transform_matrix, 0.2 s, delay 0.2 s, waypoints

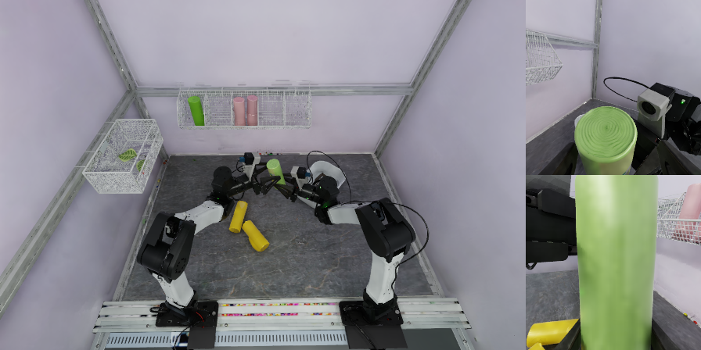R 411 -5 215, 38 92 10, 92 -39 9, 41. L 399 19 282, 39 -92 10, -92 -38 13, 72. Camera -118 58 896, 63 -1 -78, -1 -100 0
right matrix: -0.118 0.916 0.384 0.411 -0.053 -0.392 0.918 -0.005 0.992 0.088 0.095 0.215; gripper: 0.041
left matrix: 0.080 -0.918 0.388 0.399 0.137 -0.376 -0.916 0.019 0.987 0.126 0.096 0.282; gripper: 0.072

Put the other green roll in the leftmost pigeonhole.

right matrix: -0.122 0.910 0.397 0.411 -0.048 -0.404 0.913 -0.005 0.991 0.092 0.093 0.215; gripper: 0.000
left matrix: 0.080 -0.906 0.416 0.408 0.131 -0.405 -0.905 0.016 0.988 0.127 0.086 0.283; gripper: 0.068
